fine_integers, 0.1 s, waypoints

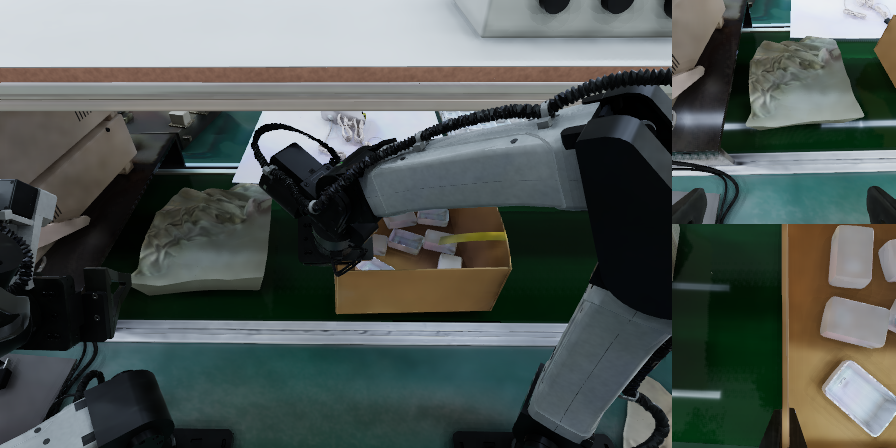R 273 13 99, 53 3 -85, 5 -100 0, 3. L 106 284 225, 84 -2 -55, -2 -100 0, 94. Camera -158 1 559, 73 2 -68, 1 -100 -1
27272,1252,9931,-30054,-785,-8695,279,10628,28354,22539,27498,-289,14910,9400

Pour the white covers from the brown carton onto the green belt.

20646,-3027,17368,-27051,1107,-7853,0,10628,28359,22541,27498,-288,14913,9400
